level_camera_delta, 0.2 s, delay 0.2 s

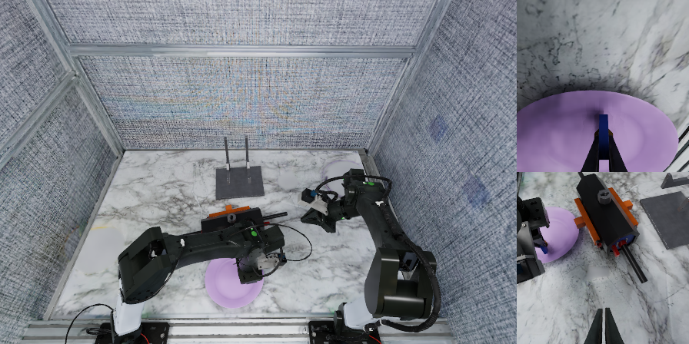R 149 717 415, -74 66 14, 18 0 98, 5. L -26 845 287, -2 100 -3, 21 -3 -98, 8. Camera 887, 0 76 65, 100 -1 0

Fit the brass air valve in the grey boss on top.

R500500500500500500499 L489424537533461495492
